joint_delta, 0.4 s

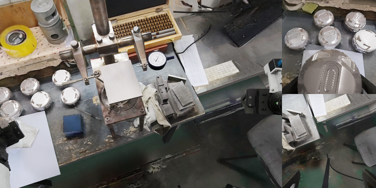R joints -14 78 98 -84 -7 -11, 279 -359 309, 45 1 -89, -2 -100 -3, 94. L joints 42 59 33 -18 11 10, 246 487 130, 64 32 -69, 45 -89 1, 83. Camera 13 5 924, 43 -1 -91, -1 -100 1

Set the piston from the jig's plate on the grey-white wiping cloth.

L511650365839488489471
